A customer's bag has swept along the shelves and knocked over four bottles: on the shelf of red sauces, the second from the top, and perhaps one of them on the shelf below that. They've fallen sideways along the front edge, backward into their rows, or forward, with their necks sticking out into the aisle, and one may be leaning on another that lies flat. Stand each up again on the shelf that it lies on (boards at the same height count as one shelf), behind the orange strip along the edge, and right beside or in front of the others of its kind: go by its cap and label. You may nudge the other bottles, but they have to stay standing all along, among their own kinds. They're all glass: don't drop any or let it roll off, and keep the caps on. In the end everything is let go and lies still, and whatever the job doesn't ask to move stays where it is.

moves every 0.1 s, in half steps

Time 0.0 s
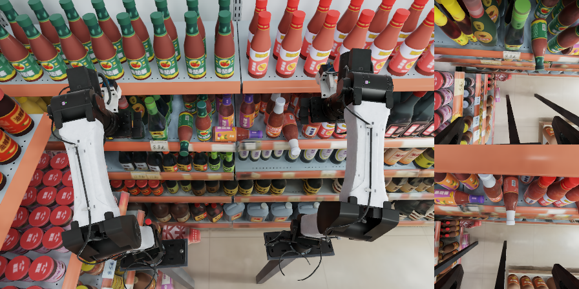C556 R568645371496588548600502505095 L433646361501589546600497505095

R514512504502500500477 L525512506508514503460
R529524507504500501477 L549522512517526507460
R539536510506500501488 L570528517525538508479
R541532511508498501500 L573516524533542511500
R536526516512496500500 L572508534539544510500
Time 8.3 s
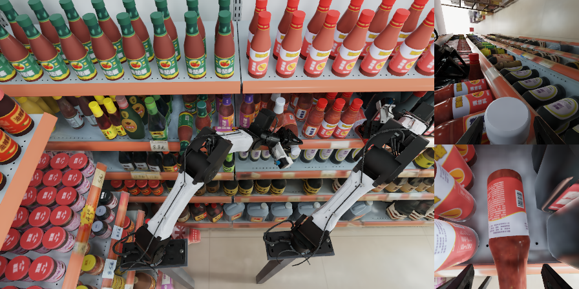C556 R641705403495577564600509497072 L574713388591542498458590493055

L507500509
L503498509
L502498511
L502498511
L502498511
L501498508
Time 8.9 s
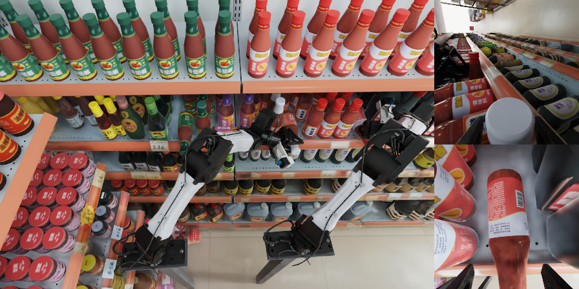C556 R641705403495577564600509497072 L574713389591542499458590492055

L501500504
hold
hold
hold
hold
hold
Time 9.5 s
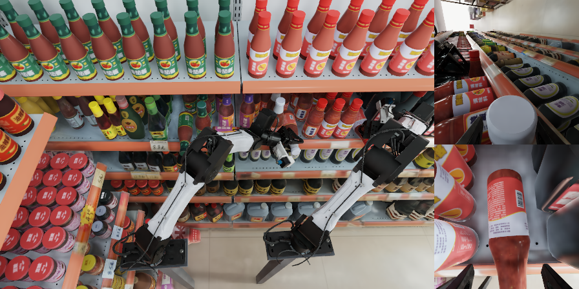C556 R641705403495577564600509497072 L574713390591542500458591492055

L500500498500500502460
L500500500500500500460
L500500500500500500464
L498500500500502500464
L498500500500502500464
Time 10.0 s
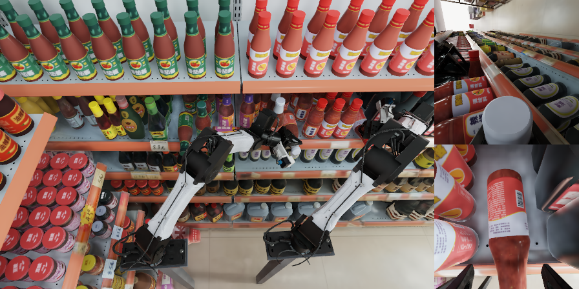C556 R641705403495577564600509497072 L574713390591542500458590492037

L500482498490500488490
L500464498479500476490
L501450492471498465490
L503442484468500458490
L501438480464500456490
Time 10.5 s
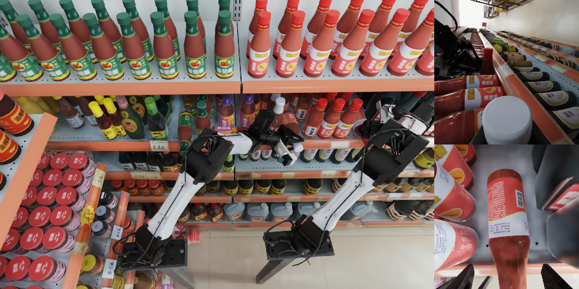C556 R641705403495577564600509497072 L576709390595532501469594483037

L500434476461500455490
L500434476461498455490
L499434478463496454490
L497450483473498465490
L496466487483500477490
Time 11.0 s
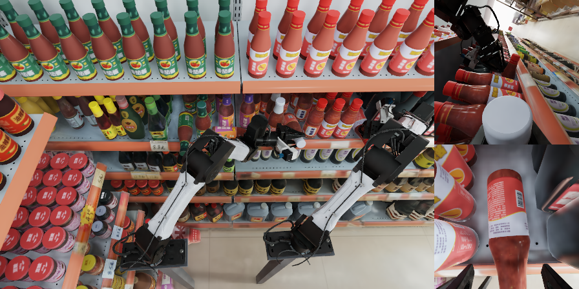C556 R641705403495577564600509497072 L576699388600507502494593463037

L498478488490502488490
L500484490495502493490
L500488490499502496490
L500492490
L501492492
